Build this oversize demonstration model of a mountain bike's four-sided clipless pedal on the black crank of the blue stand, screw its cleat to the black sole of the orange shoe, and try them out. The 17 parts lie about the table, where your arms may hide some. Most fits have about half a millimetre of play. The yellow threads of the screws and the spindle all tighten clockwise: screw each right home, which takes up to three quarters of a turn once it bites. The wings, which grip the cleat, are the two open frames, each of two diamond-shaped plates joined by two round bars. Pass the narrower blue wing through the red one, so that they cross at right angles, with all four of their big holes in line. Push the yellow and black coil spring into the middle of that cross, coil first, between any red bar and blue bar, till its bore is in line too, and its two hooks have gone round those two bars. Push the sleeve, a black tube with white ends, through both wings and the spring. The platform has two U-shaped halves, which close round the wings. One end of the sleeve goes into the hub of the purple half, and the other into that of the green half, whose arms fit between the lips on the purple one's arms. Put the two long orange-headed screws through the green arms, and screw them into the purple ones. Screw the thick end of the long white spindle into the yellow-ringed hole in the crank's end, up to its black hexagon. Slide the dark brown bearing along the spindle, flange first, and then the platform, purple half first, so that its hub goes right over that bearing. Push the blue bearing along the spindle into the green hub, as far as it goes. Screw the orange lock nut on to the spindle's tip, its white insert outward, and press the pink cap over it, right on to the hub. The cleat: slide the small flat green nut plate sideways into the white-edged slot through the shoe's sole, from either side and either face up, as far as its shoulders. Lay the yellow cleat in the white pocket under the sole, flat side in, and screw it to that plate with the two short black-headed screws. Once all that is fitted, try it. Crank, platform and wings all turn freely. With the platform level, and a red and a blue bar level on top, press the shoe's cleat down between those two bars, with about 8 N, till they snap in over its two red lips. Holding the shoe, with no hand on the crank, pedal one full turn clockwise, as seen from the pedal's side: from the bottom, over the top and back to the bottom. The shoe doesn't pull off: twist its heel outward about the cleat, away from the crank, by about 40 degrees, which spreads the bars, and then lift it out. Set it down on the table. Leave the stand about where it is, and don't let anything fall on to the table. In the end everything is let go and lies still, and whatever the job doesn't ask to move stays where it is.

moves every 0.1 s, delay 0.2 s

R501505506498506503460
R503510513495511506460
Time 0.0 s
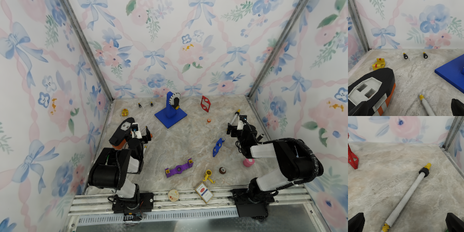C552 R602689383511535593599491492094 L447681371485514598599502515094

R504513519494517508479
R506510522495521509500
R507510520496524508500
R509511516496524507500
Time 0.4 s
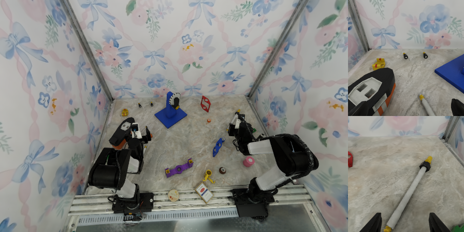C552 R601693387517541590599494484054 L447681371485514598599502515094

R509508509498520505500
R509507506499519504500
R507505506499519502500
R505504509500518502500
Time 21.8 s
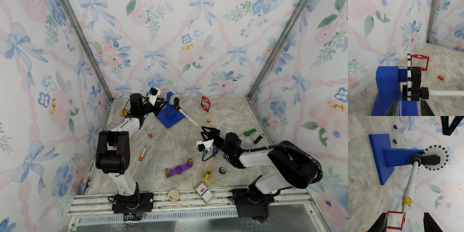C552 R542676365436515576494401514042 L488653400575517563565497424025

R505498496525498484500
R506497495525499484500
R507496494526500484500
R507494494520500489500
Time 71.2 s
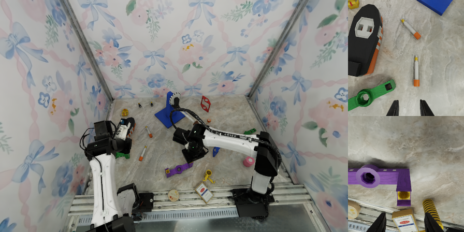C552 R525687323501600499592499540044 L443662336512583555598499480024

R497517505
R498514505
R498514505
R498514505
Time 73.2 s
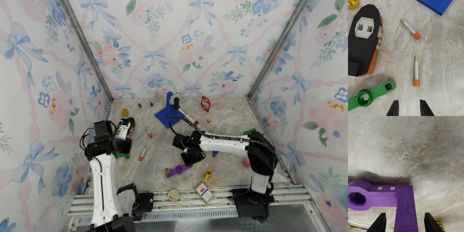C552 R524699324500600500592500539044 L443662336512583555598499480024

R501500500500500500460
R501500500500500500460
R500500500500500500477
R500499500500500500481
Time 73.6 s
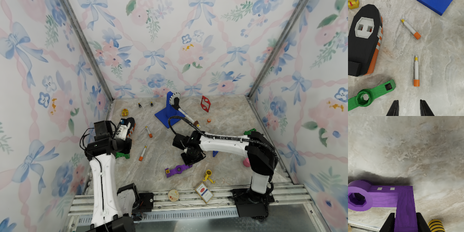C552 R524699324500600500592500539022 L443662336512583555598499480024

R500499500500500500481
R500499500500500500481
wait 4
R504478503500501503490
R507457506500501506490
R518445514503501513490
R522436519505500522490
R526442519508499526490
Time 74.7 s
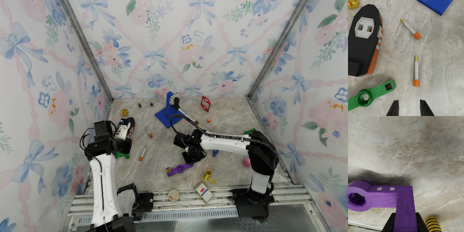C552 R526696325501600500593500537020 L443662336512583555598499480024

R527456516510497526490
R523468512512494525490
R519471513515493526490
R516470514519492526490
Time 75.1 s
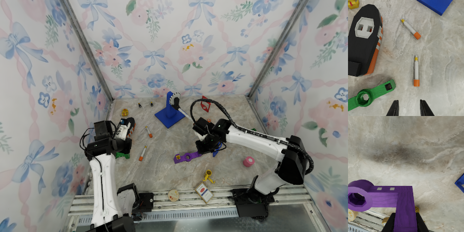C552 R539681332481598507593516533020 L443662336512583555598499480024

R514468514522492526490
R512468513524492524490
R511469512526492522490
R510470511528491520490
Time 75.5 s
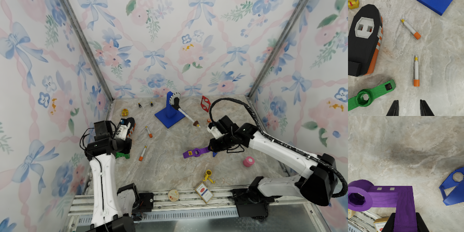C552 R551677335463591520589528535020 L443662336512583555598499480024

R510471510530491518490
R509472509532491516490
R509472509533491514490
R508472508534492511490
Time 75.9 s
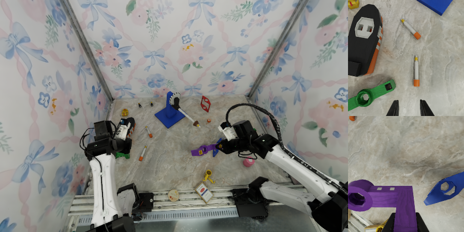C552 R560675337451579537585533542020 L443662336512583555598499480024

R507472508535492509490
R506473507536492507490
R507473507536492505490
R507474507537493502490
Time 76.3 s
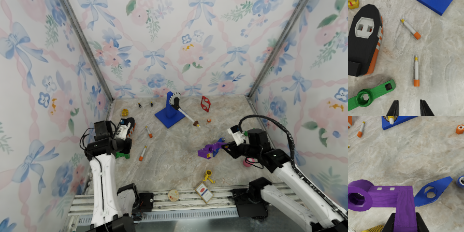C552 R568674337445564554582528550020 L443662336512583555598499480024

R506474506537493500490
R505474506537493498490
R506475507537494497490
R505474509537494495490
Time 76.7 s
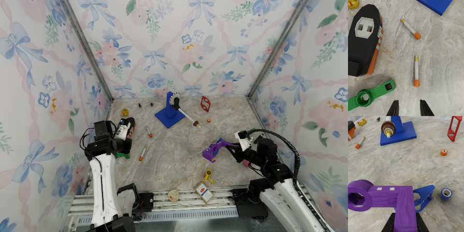C552 R574675338445547569582514555020 L443662336512583555598499480024

R504473510537494493490
R496467523535492494490
R490462534534490495490
R487459535531490497490
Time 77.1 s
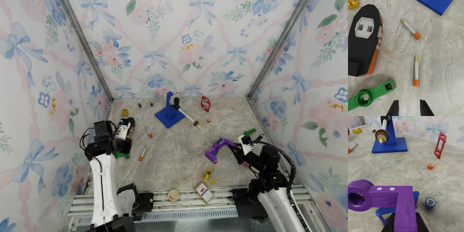C552 R578677341448532579583498556020 L443662336512583555598499480024

R483459537532490499490
R478455536536490500490
R476454535536489501490
R480455529534491502490
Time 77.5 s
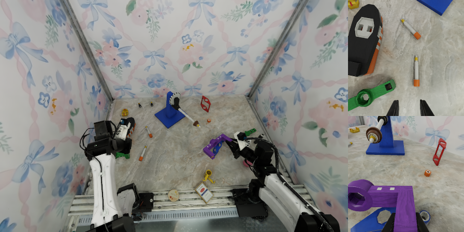C552 R577681351445528579580491559020 L443662336512583555598499480024

R482452524533493502490
R482447519532494502490
R482448515529495502490
R485454515525496502490
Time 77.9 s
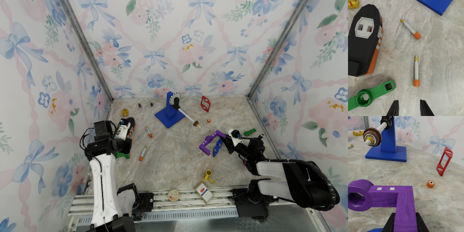C552 R572684359440520577577486563020 L443662336512583555598499480024

R488459513521497503490
R490462512519498503490
R489463511517498502490
R489465511515498502490
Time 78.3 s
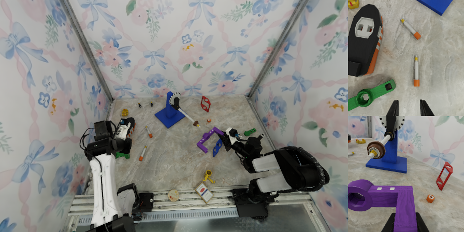C552 R568681362438512577575480563020 L443662336512583555598499480024

R489467511514498502490
R492471508512498502490
R493473506511498502490
R495473504511498502490
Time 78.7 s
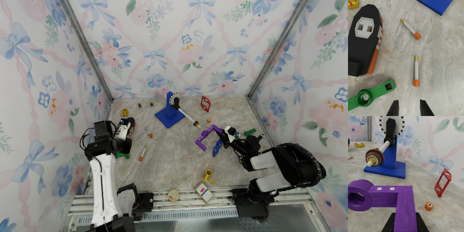C552 R566679365437509577575478563020 L443662336512583555598499480024

R494473503511498502490
R494474503511498502490
R494474503511498502490
R495476502510498502490
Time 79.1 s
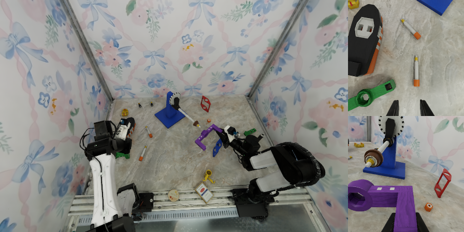C552 R566678365437509578575478563020 L443662336512583555598499480024

R497481501508499502490
R499488500505499501490
R499493499503499501490
R500496500
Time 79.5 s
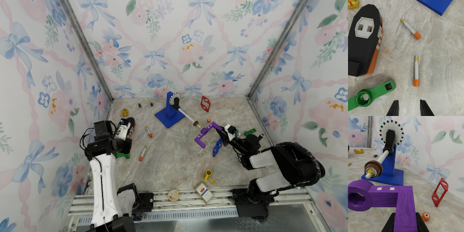C552 R565674366437502577574474562020 L443662336512583555598499480024

hold
hold
hold
hold
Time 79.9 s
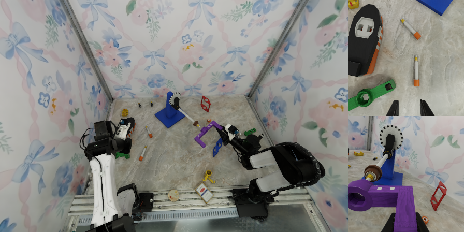C552 R565672366436500577574473561020 L443662336512583555598499480024

hold
hold
hold
hold
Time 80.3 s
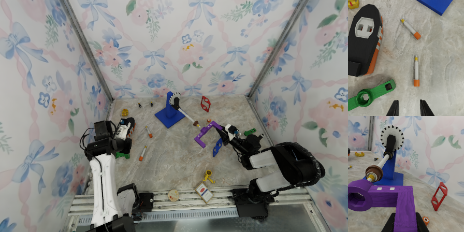C552 R564672366436500577574473562020 L443662336512583555598499480024

hold
R497502503
R495501506
R494502509
R492505510
R493509511497501500490
R494509512497502500490
R494508512498503500490
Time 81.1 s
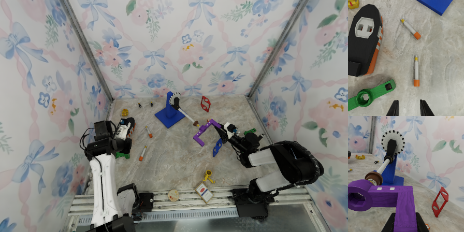C552 R562670368434498575573472563020 L443662336512583555598499480024

R494506512498503500490
R494505512
R495504512
R495506512498502499490
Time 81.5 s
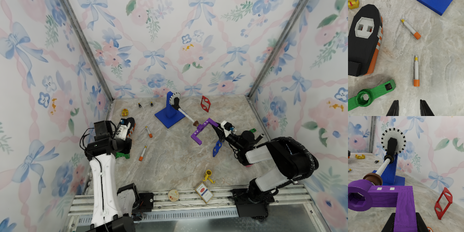C552 R559671371434498575573473563020 L443662336512583555598499480024

R494507513498502499490
R496506510
R496506509
R496504509
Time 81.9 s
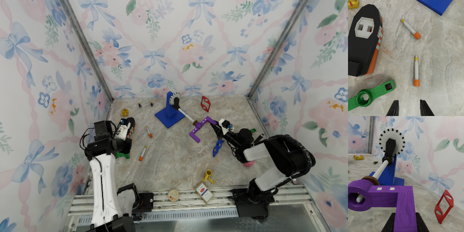C552 R557671374434499576573473563020 L443662336512583555598499480024

R496504510
R495505510
R495504510
R496505509
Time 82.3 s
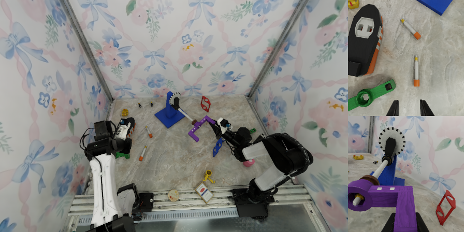C552 R555671376434499575573473563020 L443662336512583555598499480024

R497504508
R498503506
R500503504
R500503503
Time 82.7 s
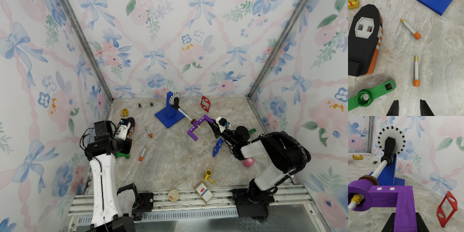C552 R554671377434500576573474563020 L443662336512583555598499480024

R500503503
R500503503
R501503503
R501503502
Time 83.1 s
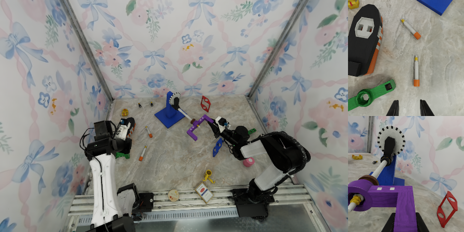C552 R554671378435500576573474563020 L443662336512583555598499480024

R501502501
hold
hold
hold
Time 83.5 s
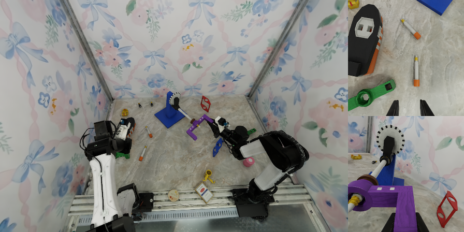C552 R554671378435500576574474562020 L443662336512583555598499480024

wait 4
R495501506
R490500513
R485500519
R483500520
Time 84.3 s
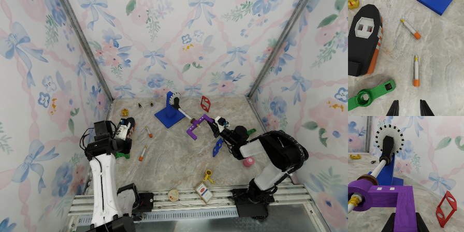C552 R553671379436499577574473562020 L443662336512583555598499480024

R483502520
R483502519
R483502519
R483502519
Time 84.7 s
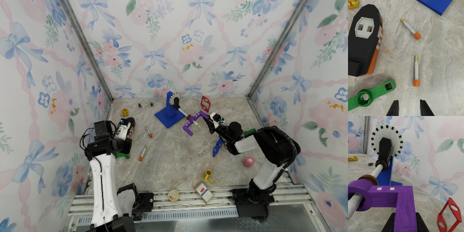C552 R548671386436499577574472561020 L443662336512583555598499480024

R482502519498500500490
R482502519
R487502513
R489502511
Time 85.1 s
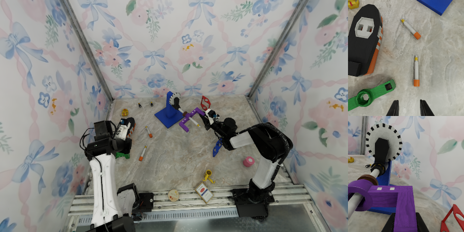C552 R542671392436498577574472561020 L443662336512583555598499480024

R490503510
R488502511
R490502508
R492502506
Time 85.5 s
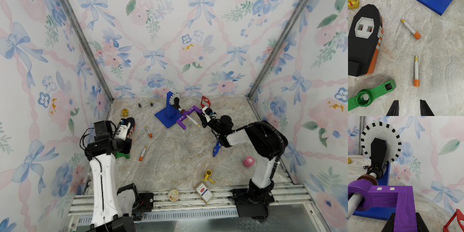C552 R539671396437499578575472560020 L443662336512583555598499480024

R492502505
R492502505
R492502506
R492502506
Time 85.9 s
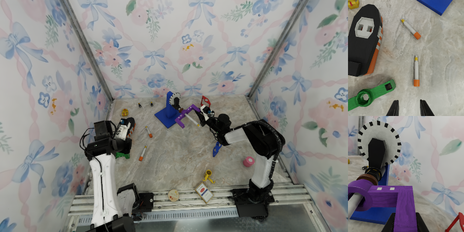C552 R537671399437499578575472560020 L443662336512583555598499480024

R492502505
R494502503
R495502501
R496502500
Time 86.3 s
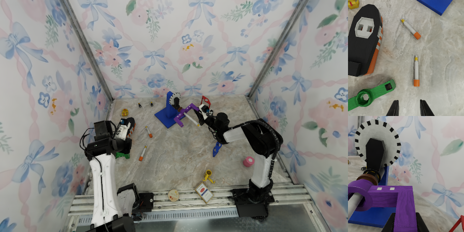C552 R536671401437499578575472560020 L443662336512583555598499480024

R496502500
R496501500
R496501500
R497501499
R497501499
